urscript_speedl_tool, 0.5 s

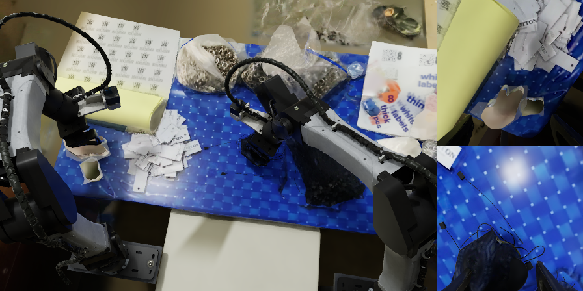R 96 839 335, -28 95 16, 55 3 83, 62. L -301 766 342, 23 97 7, 35 -2 -94, 85. Camera 900, 0 93 36, 100 1 0

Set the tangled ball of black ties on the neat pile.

speedl(in_tool([-0.204, 0.119, -0.100, -0.35, 0.05, 0.76]), a=5) # right
rq_move(195) # right
speedl(in_tool([0.000, -0.001, 0.002, 0.00, 0.00, 0.00]), a=5) # left
rq_move(22) # left
